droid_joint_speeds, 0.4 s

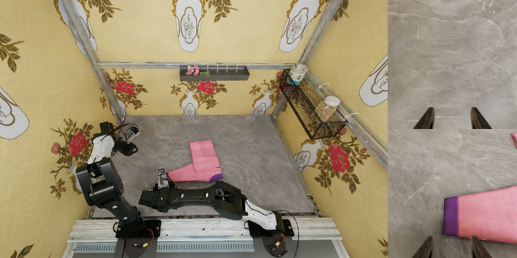R joints 82 141 113 -43 49 62, 206 199 48, 78 10 -62, 16 -99 4, 40. L joints 22 98 76 -51 25 53, 371 387 125, 41 -27 -87, -55 -83 0, 40. Camera -122 50 877, 64 0 -77, -1 -100 0

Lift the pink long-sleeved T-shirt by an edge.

[0.00, 0.01, 0.01, 0.00, 0.00, -0.01, 0.55, 0.00, 0.00, 0.00, 0.00, 0.00, 0.00, 0.56]
